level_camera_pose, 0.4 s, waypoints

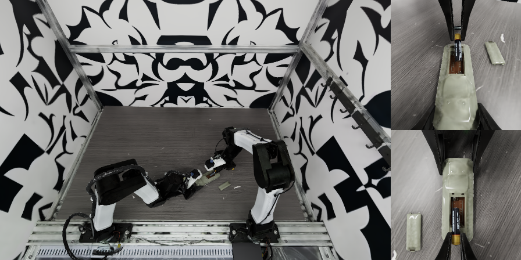R 116 820 401, -41 88 -24, -51 0 86, 9. L 25 859 352, 77 48 43, 49 0 -87, 50. Camera 871, 1 78 62, 100 -1 0
R529705350459588476449500586009 L506715338577548543549500413050

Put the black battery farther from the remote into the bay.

R529706350459588476450500586005 L506715338577548543549500413038
